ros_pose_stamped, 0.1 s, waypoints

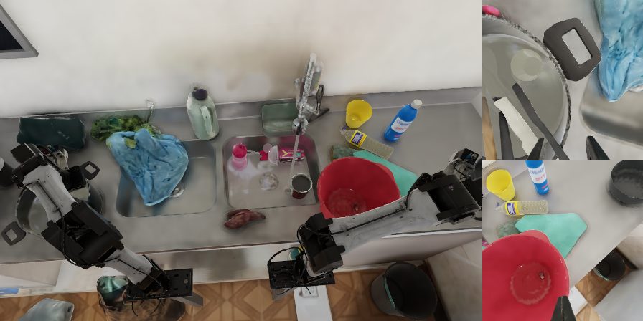R 131 -526 343, 53 -41 -74, -65 -76 -4, 0. L 301 476 180, 34 11 -93, 32 -95 1, 36. Camera -129 -40 988, 51 -2 -86, -7 -100 -2
right_pose: {position: {x: 0.1315, y: -0.5258, z: 0.3426}, orientation: {x: 0.872, y: -0.328, z: 0.346, w: 0.108}}
right_gripper: {position: 0.0000}
left_pose: {position: {x: 0.3013, y: 0.4761, z: 0.1803}, orientation: {x: -0.970, y: -0.162, z: -0.179, w: 0.025}}
left_gripper: {position: 0.0358}

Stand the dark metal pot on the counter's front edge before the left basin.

right_pose: {position: {x: 0.1157, y: -0.5285, z: 0.3470}, orientation: {x: 0.867, y: -0.352, z: 0.329, w: 0.129}}
left_pose: {position: {x: 0.3014, y: 0.4761, z: 0.1806}, orientation: {x: -0.970, y: -0.161, z: -0.179, w: 0.025}}
left_gripper: {position: 0.0357}
